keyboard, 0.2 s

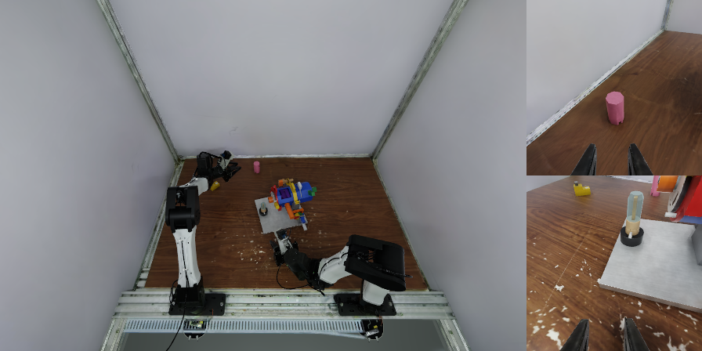R 36 856 352, -47 40 79, 87 5 50, 32. L -147 791 721, 78 27 57, 57 7 -82, 29. Camera 910, -1 77 64, 100 2 0

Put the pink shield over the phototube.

R> x1 L> d3 f21 w5 k1 l1 x1
